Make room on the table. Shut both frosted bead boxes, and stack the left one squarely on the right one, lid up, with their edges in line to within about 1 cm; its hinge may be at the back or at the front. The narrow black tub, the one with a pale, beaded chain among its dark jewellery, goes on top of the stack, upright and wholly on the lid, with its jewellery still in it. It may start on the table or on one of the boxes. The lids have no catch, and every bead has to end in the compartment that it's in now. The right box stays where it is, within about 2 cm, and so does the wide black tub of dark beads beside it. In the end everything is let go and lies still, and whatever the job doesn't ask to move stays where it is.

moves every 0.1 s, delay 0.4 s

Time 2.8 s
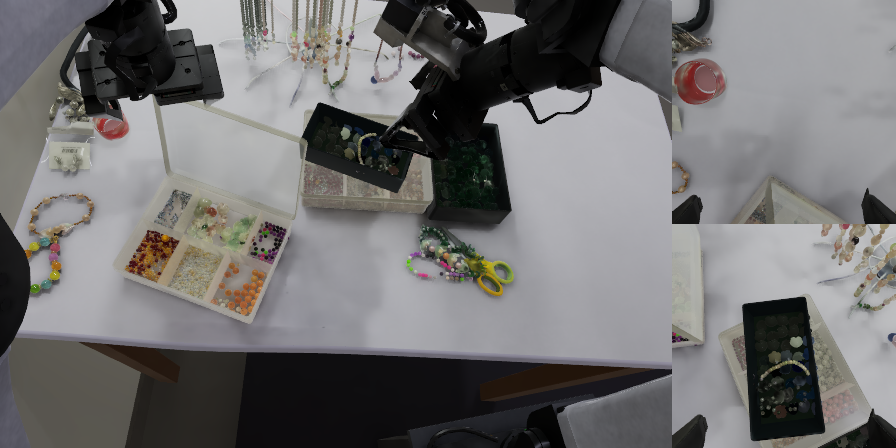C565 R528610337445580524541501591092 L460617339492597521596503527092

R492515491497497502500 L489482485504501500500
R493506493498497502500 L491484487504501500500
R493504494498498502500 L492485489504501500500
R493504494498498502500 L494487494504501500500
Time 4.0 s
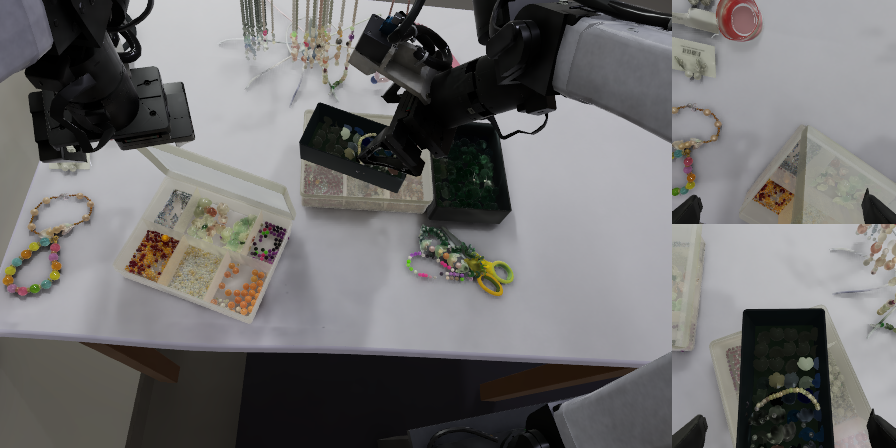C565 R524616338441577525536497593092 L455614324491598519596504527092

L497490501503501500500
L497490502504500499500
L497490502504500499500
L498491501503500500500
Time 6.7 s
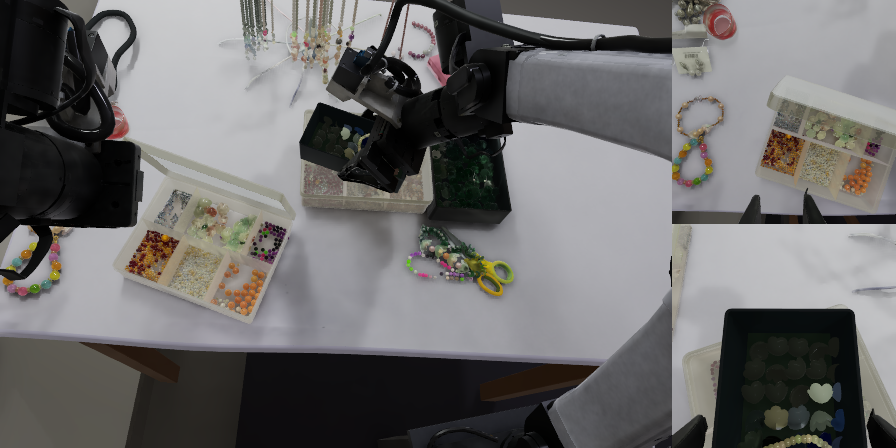C565 R519629340440577524535498594092 L461605304502590544600501494023

R500499500500500500470 L526527483504512500500
R500499501501500500486 L521524484502510501500
R500499501501500500492 L517528486502509501500
R500499500500500500492 L518531490503509501500
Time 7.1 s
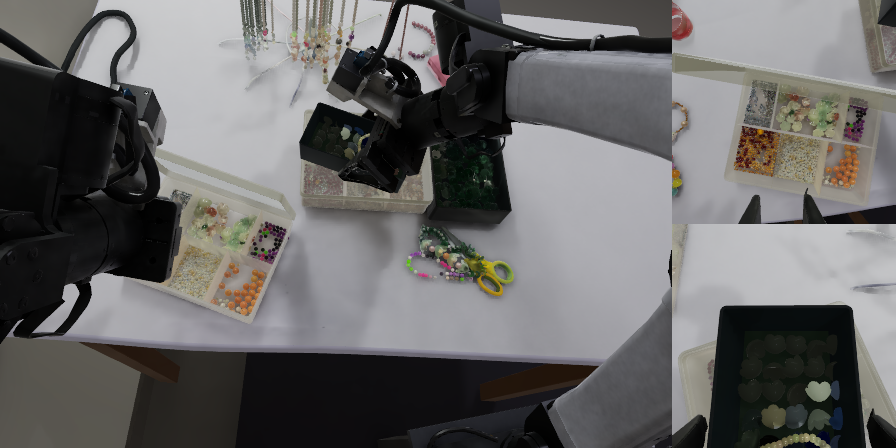C565 R519629340441577524535498594077 L469610300508586551598501482023

R499485505504500501492 L515540491500507501500
R498471510507500501490 L508544494498503502500
R498469511508500501490 L503536497496501502500
R498462511508500502490 L501526494495501503500
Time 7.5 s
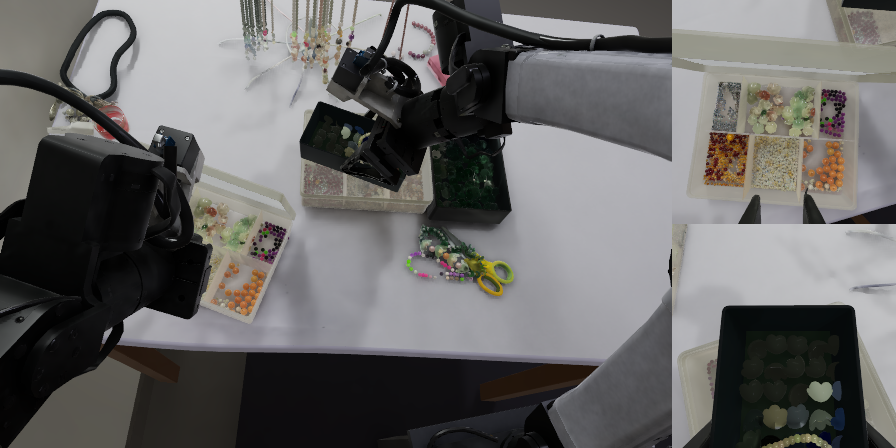C565 R519629340441577524535498594071 L476618297515582555596501471023

R497456509508499502490 L501514495497501502500
R506449508508500503490 L502509497
R517443508509500503490 L502509496497501502500
R516450509509500503490 L502509496497501502500
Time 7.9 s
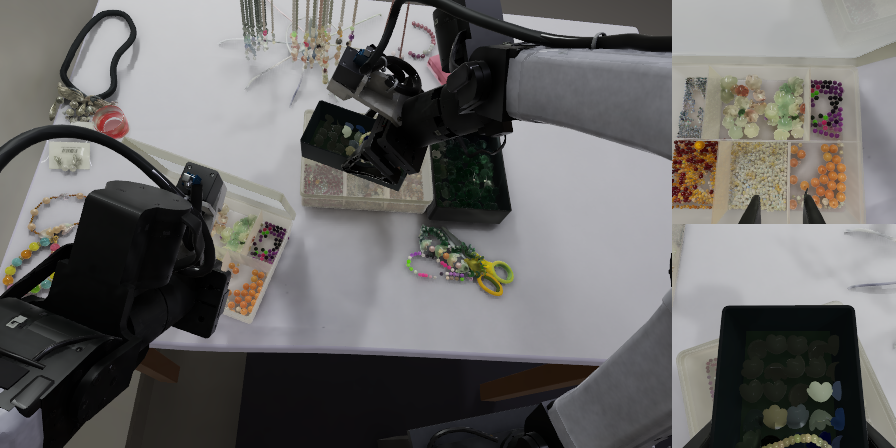C565 R520628340442578524536497593071 L478627296517582555595501469023

R526458510510499503490 L502508496497501502500
R532467505508498503490 L501507497
R540471502508497503490 L500505498
R528470505510497504490 L499503499
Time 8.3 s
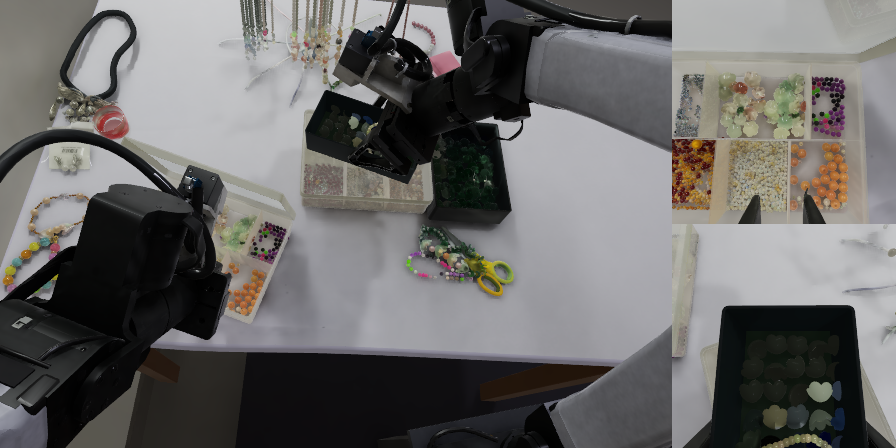C565 R523619340443578525537497593071 L478628296517582555595501469023

R526472506510496504490 L499502499
R529476503507495504490
R537481502506496504490
R529483506507496503490
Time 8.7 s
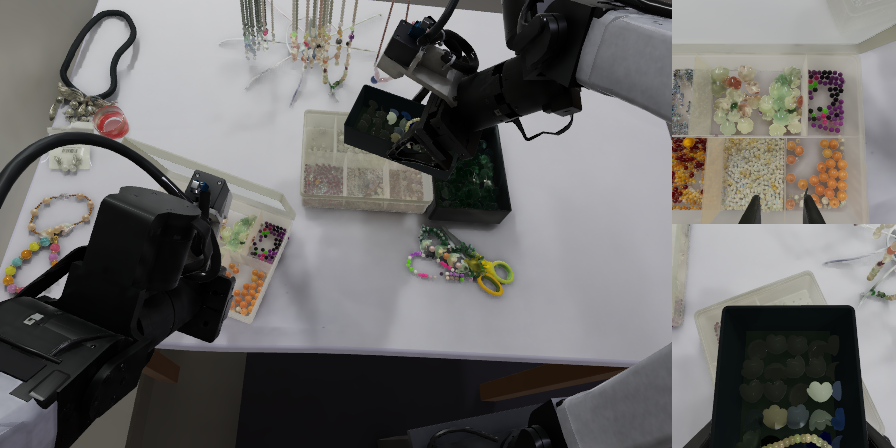C565 R536618339444579525539498592071 L478629295516583553595502468023

R528484505507496503490
R531484503506496503490
R539483503507496504490
R529483506508496503490
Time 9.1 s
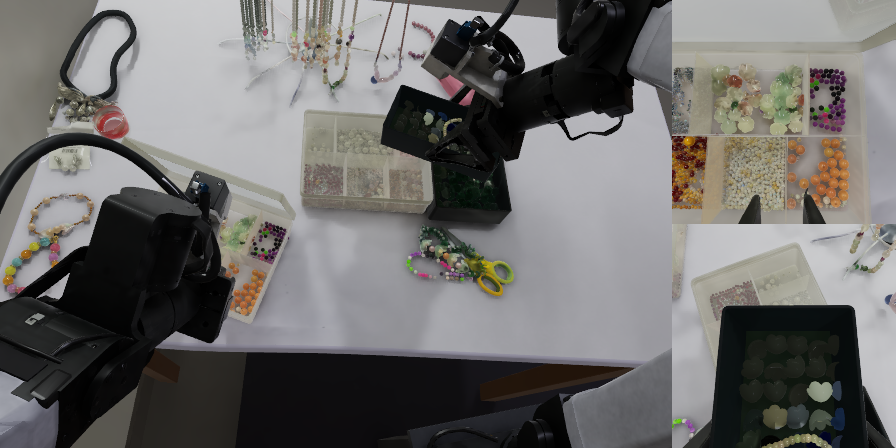C565 R547616339444579525539498592071 L478629295516583553595502468023

R529483505508496503490
R531483503507496503490
R535483503507497503490
R531485505508497502490
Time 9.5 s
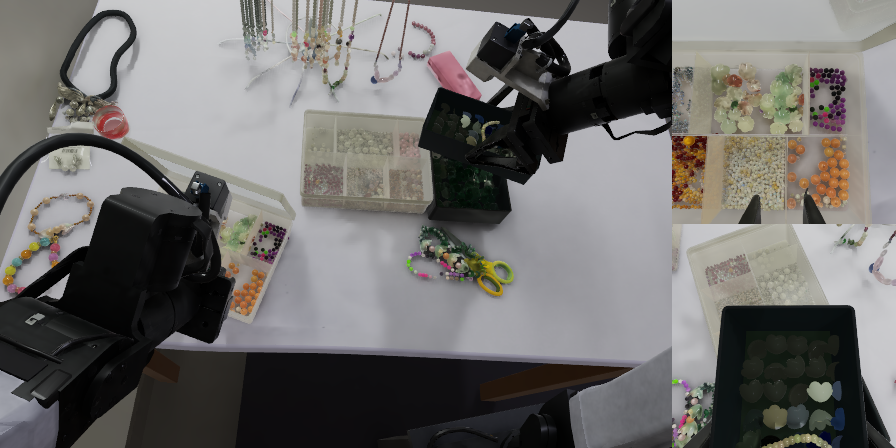C565 R559615338444579525539499592071 L478629295516583553595502468023

R524487503507497503490
R520488502506497503490
R518490501505497503490
R516490503505498503490
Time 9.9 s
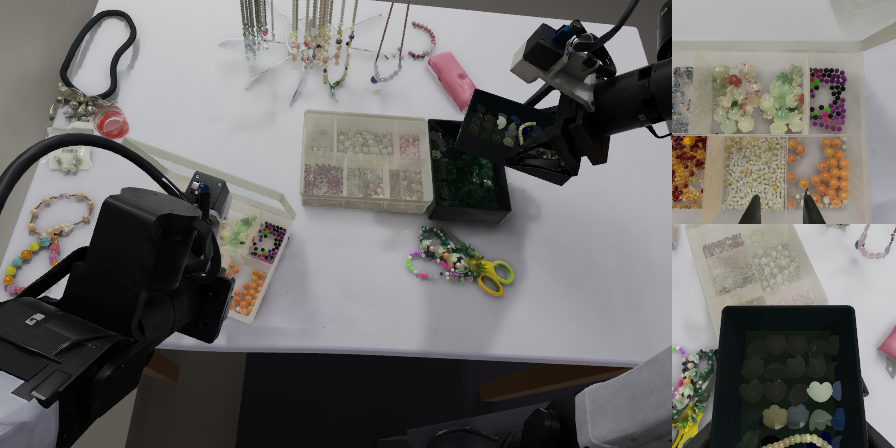C565 R569614337444579524538499593071 L478629295516583553595502468023

R513490503505498503490
R511490503505499502490
R511489503505499502490
R510489503504499502490
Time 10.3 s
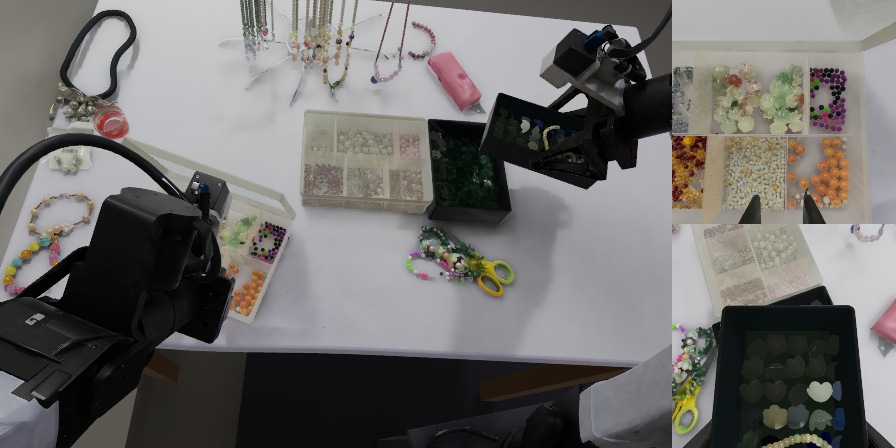C565 R575614336443579522536500593071 L478629295516583553595502468023

R511490503504500502490
R510491503504500502490
R507491503504500502490
R505491503504500502490
